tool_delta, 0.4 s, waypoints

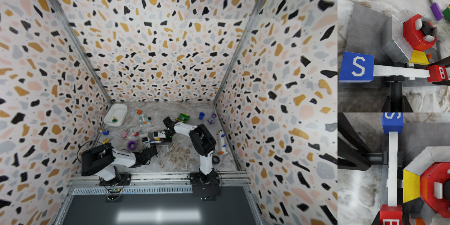R -40 857 405, -47 88 -10, -10 6 99, 22. L -109 868 358, 28 61 74, 86 -50 8, 14. Camera 898, 1 77 64, 100 -1 0

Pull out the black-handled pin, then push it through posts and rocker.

R500498501501500500513 L504500501500501500525
